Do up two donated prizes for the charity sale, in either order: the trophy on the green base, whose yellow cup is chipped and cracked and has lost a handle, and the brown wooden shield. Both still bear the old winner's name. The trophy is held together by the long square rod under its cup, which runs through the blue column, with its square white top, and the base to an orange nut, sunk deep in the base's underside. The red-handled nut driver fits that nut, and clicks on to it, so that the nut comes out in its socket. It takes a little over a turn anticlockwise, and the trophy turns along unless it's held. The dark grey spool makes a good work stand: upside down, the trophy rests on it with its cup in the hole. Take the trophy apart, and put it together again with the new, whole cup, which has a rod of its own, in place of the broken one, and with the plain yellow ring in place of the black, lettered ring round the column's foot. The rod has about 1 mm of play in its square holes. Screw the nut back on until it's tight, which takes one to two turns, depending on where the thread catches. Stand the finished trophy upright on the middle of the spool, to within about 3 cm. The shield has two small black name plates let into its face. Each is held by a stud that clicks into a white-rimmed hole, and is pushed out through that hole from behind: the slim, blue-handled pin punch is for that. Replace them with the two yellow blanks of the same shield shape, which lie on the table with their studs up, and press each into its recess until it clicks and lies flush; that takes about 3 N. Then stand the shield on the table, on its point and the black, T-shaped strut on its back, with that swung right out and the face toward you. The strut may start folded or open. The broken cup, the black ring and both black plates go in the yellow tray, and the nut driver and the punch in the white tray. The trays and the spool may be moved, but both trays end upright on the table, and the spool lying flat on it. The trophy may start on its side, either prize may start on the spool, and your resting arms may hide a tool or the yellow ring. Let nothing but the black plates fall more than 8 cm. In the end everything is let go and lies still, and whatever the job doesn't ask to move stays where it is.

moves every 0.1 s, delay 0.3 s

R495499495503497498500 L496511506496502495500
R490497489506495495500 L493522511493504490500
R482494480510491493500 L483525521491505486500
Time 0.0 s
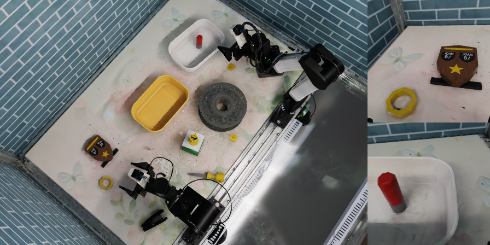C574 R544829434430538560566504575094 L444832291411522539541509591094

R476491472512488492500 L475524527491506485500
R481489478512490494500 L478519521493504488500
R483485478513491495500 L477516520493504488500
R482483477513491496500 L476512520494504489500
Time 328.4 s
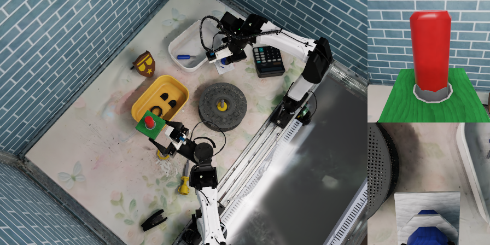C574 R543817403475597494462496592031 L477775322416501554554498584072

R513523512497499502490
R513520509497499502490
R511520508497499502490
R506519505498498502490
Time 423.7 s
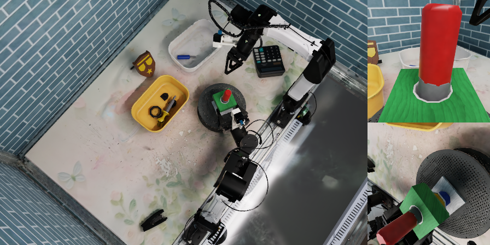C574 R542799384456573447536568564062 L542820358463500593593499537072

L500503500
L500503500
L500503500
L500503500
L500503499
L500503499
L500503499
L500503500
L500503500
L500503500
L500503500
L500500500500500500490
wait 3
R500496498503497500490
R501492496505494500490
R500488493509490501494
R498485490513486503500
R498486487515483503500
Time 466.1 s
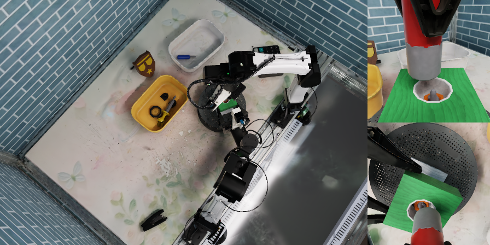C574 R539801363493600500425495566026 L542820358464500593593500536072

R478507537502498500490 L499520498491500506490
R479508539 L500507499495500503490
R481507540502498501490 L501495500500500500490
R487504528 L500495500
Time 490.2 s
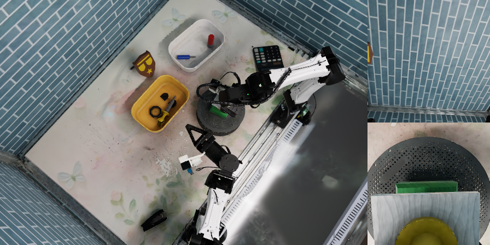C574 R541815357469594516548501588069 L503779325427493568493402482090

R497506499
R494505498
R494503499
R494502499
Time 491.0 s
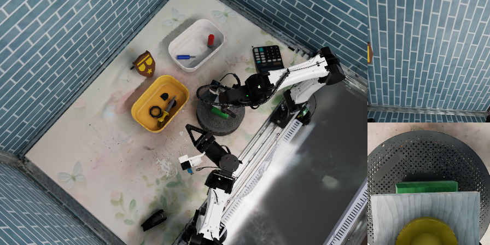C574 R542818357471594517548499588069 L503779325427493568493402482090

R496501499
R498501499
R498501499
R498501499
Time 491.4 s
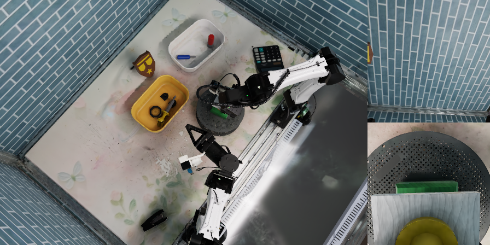C574 R542818357470594517548500588069 L503779325427493568493402482090

R498501499
R499501498
R499501498
R499501498
R499501499499500500520
R499501499499500500520
R499501499499500500518
R504501499
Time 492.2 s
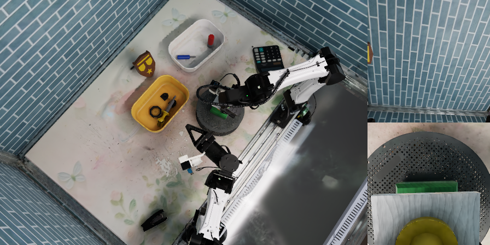C574 R541818357470594517548500588070 L503779325427493568493402482090

R506502500500500496500
R507502501500500496500
R506502501500500496500
R506502501500500496500
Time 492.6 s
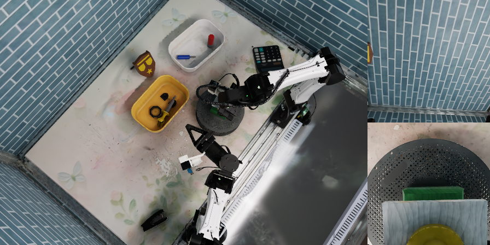C574 R540818357467593515548502588088 L503779325427493568493402482090

R511493500501500496500
R515483499502500496500
R514468496
R510455493501500502500
R511451493500501503500
R514452495501501503500
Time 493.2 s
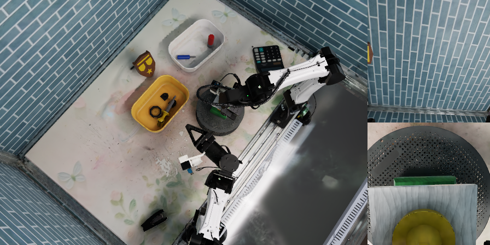C574 R544816356473595516547499588088 L503779325427493568493402482090

R516458498502502502500
R515462499502502501500
R512471503503503501500
R509479504503503501500
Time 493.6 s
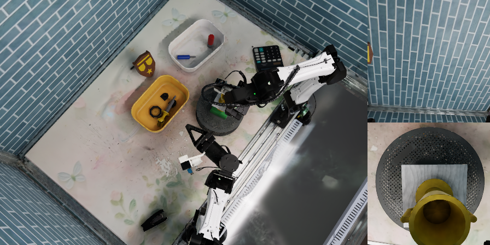C574 R546802352471595514546501589088 L503779325427493568493402482090

R505489505503502501500
R501493504503502502500
R498493503502501503500
R496493503502501504500
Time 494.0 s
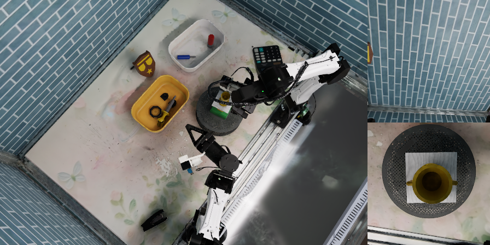C574 R550795352472595514547500588088 L503779325427493568493402482090

R495493503502501504500
R495493502502501504500
R495493502502501504500
R496495501501501503500
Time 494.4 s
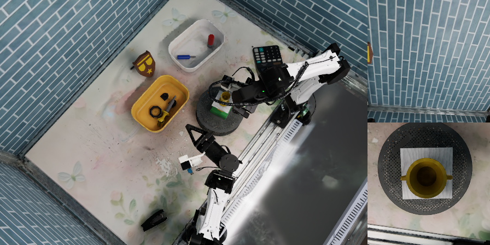C574 R551795352473595515547499588088 L503779325427493568493402482090

R498498501
hold
hold
hold
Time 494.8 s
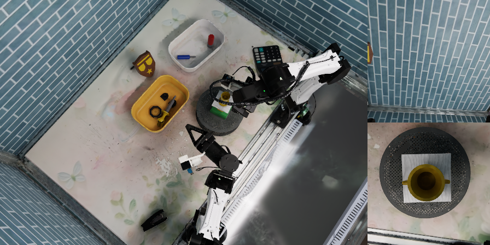C574 R550794353470594517548499588088 L503779325427493568493402482090

hold
hold
hold
hold
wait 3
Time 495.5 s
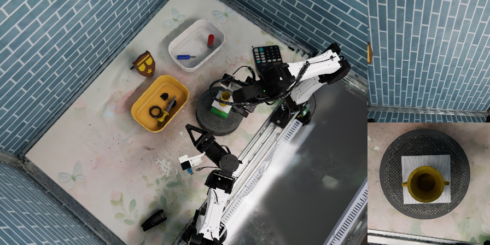C574 R549794353470594517548500588088 L503779325427493568493402482090

hold
hold
hold
hold
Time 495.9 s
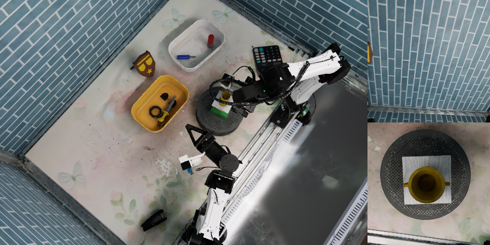C574 R549794353470594517548500588088 L503779325427493568493402482090

done
